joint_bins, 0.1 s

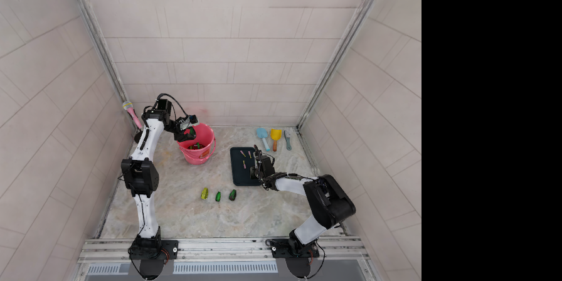R joints 21 94 40 8 11 12, 382 -192 42, 70 6 -71, -10 100 -1, 19. L joints -4 120 124 -67 41 71, 473 155 242, 28 -68 -68, 96 16 24, 60. Camera -127 66 892, 65 -1 -76, -1 -100 0

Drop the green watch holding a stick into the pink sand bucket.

128 128 128 128 128 128 53 128 128 128 128 128 128 137
